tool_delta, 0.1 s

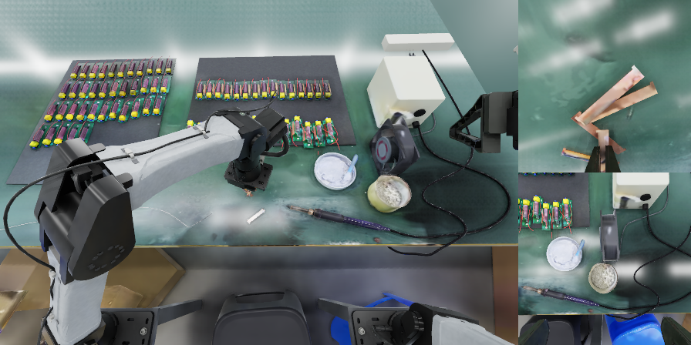R 324 269 195, 0 89 46, 100 0 0, 92. L -34 559 237, 1 100 0, 95 -1 -32, 6. Camera 573, -2 90 44, 100 2 0

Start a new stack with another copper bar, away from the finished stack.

R500500500 L506500470497506500494
